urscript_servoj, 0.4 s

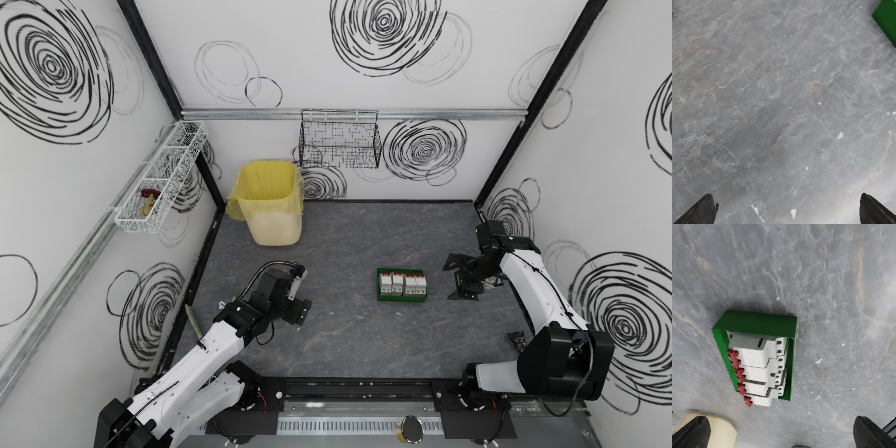R joints -6 80 68 -70 -20 88, 263 -272 158, 17 32 -93, -99 6 -16, 81. L joints -30 50 36 -37 -1 -2, 222 176 135, 55 -32 -77, -49 -87 1, 81. Camera -130 64 888, 65 0 -76, 0 -100 0
servoj([-0.0966, 1.3923, 1.1890, -1.2219, -0.3425, 1.5377]) # right
rq_move(33) # right
servoj([-0.5251, 0.8755, 0.6328, -0.6433, -0.0124, -0.0266]) # left
rq_move(34) # left

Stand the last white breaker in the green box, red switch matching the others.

servoj([-0.0980, 1.3820, 1.1766, -1.2128, -0.3467, 1.5321]) # right
rq_move(36) # right
rq_move(35) # left
